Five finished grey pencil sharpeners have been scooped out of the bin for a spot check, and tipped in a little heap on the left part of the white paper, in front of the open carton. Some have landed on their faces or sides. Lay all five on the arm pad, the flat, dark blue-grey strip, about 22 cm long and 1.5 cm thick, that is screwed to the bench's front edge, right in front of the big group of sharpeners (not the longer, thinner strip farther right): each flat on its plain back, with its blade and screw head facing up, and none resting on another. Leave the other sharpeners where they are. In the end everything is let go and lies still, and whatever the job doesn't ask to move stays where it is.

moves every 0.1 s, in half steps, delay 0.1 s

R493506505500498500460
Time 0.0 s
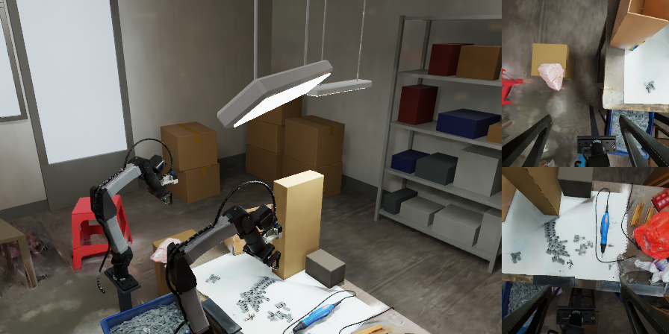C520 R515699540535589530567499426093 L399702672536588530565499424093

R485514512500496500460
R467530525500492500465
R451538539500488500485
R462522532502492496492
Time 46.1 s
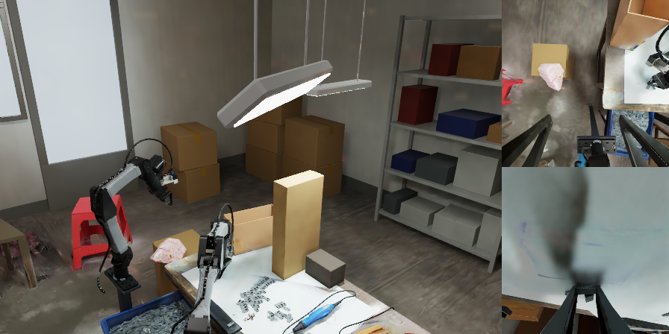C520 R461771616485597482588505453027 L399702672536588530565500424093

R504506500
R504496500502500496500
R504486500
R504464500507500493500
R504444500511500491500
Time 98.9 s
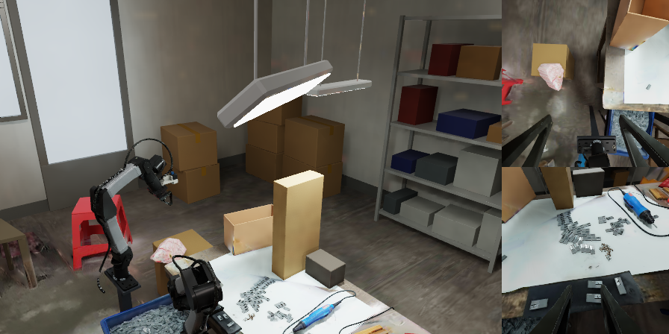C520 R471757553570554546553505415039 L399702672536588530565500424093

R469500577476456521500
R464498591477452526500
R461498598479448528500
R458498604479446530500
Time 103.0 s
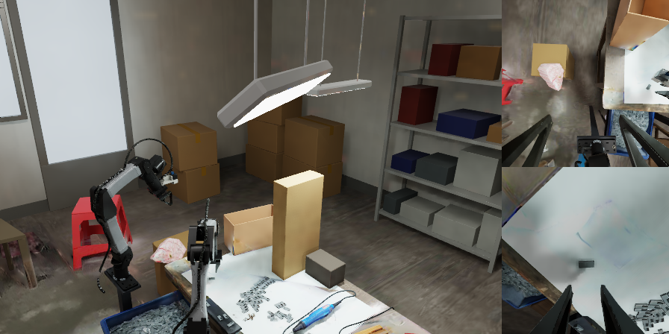C520 R456761611500600505600500509039 L399702672536588530565500424093

R502510502490500497500
R504516500484500496500
R502522498478500496500
R503526494472500495500
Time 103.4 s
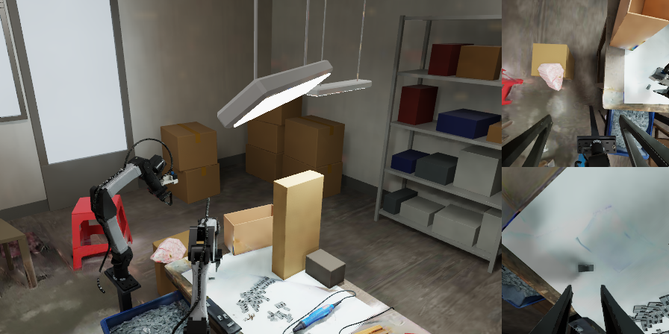C520 R456762614500600501600500509039 L399702672536588530565500424093

R501526490468500495500
R502526484468500495500
R500524478470500495500
R499522472475500493500
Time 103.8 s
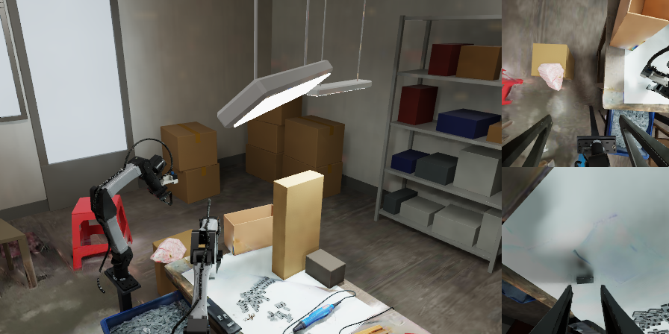C520 R456766617500600491600501509039 L399702672536588530565500424093

R499516474479500494500
R501514476483500494500
R500516482487500494500
R502518482489500495500
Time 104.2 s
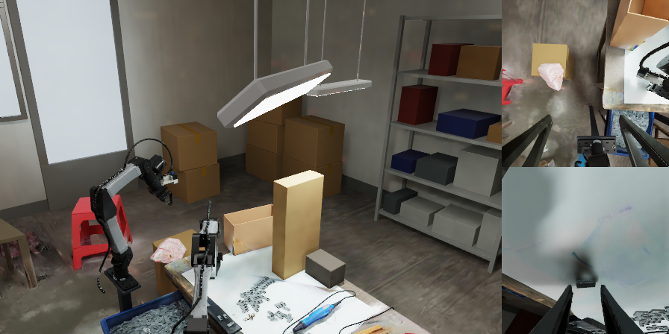C520 R456769615500599483600501510039 L399702672536588530565500424093

R502516484490500495500
R501510488492500495500
R501506488492500495500
R501506490494500495500
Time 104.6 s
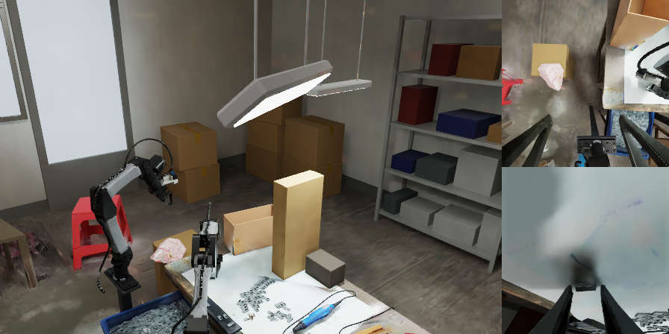C520 R456771615500598481600502510039 L399702672536588530565500424093

R501504490494500495500
R501504488494500495500
R499504488494500495500
R499504492
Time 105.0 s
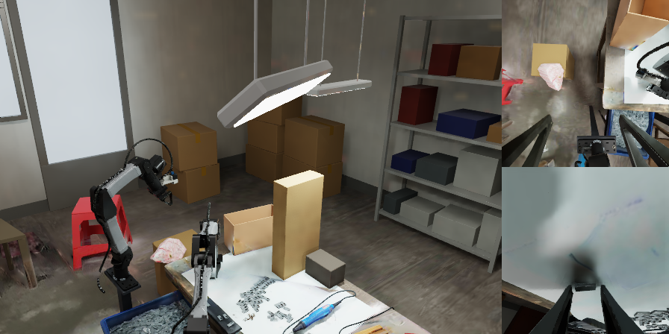C520 R456771614501598480600501510039 L399702672536588530565500424093

R501504492
R501504494
R502504496
R502504498
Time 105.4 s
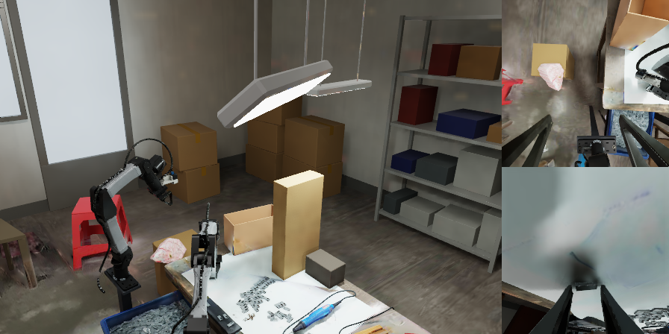C520 R456771614503598479600499510039 L399702672536588530565500424093

hold
hold
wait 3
R500504500500500500495
R500510500500500500495
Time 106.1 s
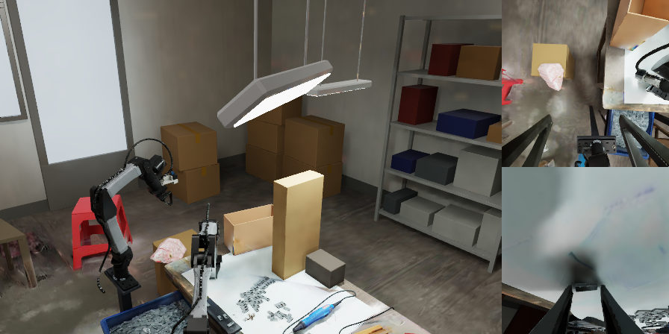C520 R456771613503598479600499510039 L399702672536588530565500424093

R500508502500500500494
R500508502502500500494
R500506502502500500494
R500508504502500502494
